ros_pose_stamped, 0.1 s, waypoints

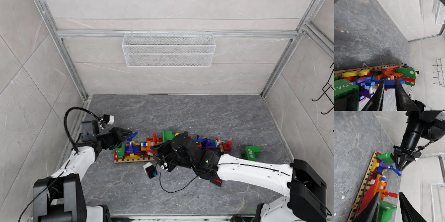R 230 107 211, 43 76 -50, 51 25 82, 37. L 346 232 159, 58 -66 -48, 2 -58 82, 21. Camera -120 65 888, 64 -1 -77, 0 -100 1
right_pose: {position: {x: 0.2302, y: 0.1070, z: 0.2106}, orientation: {x: 0.353, y: 0.789, z: 0.500, w: 0.047}}
right_gripper: {position: 0.0370}
left_pose: {position: {x: 0.3462, y: 0.2325, z: 0.1585}, orientation: {x: 0.847, y: 0.148, z: 0.264, w: 0.437}}
left_gripper: {position: 0.0212}

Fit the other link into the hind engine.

right_pose: {position: {x: 0.2300, y: 0.1072, z: 0.2105}, orientation: {x: 0.352, y: 0.788, z: 0.502, w: 0.053}}
right_gripper: {position: 0.0379}
left_pose: {position: {x: 0.3434, y: 0.2309, z: 0.1538}, orientation: {x: 0.848, y: 0.155, z: 0.258, w: 0.436}}
left_gripper: {position: 0.0108}
